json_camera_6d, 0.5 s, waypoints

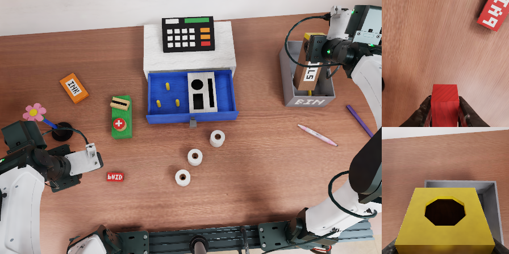R 361 -234 725, -1 -41 91, 100 0 1, 52. L -314 112 689, -2 15 99, 35 93 -14, 18. Camera 786, 0 -32 -95
{"right": {"position": [0.361, -0.234, 0.725], "rotation": [0.005, -0.912, -0.411, 1.000, 0.000, 0.011], "gripper": 0.052}, "left": {"position": [-0.314, 0.112, 0.689], "rotation": [0.937, -0.342, 0.069, 0.349, 0.927, -0.139], "gripper": 0.018}}

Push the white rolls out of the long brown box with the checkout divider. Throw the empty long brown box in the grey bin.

{"right": {"position": [0.363, -0.228, 0.740], "rotation": [0.010, -0.919, -0.395, 1.000, 0.015, -0.011], "gripper": 0.010}, "left": {"position": [-0.342, 0.159, 0.760], "rotation": [0.945, -0.308, 0.110, 0.327, 0.891, -0.314], "gripper": 0.000}}
